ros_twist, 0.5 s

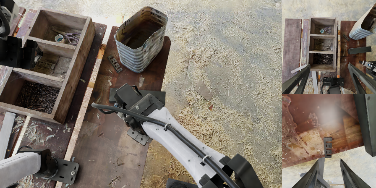R 182 -32 55, -1 -1 -100, 93 -37 0, 50. L 271 309 303, 47 2 -88, 3 -100 0, 92. Camera 64 -46 788, 31 7 -95, 22 -98 0

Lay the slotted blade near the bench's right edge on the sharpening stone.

right_twist: {linear: {x: -0.007, y: 0.011, z: -0.042}, angular: {x: 0.00, y: 0.00, z: 0.00}}
right_gripper: {position: 0.049}
left_twist: {linear: {x: 0.000, y: 0.000, z: 0.000}, angular: {x: 0.00, y: 0.00, z: 0.00}}
left_gripper: {position: 0.092}
